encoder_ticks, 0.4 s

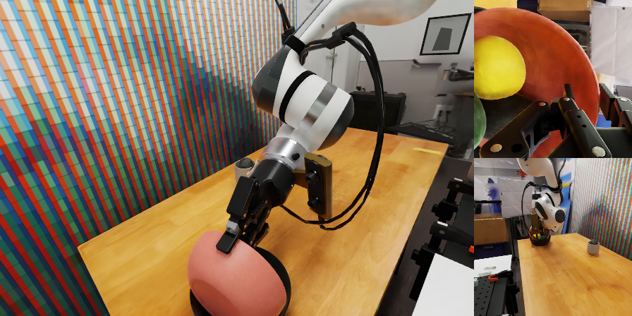R joints 5 41 37 -114 86 133 -58, 395 554 160, -26 93 -27, -7 26 96, 32. Camera 188 685 424, 71 -55 -44, -64 -76 -8
2103,2514,2465,756,3024,3560,1391,32

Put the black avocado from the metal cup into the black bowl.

2105,2508,2464,756,3021,3561,1400,32
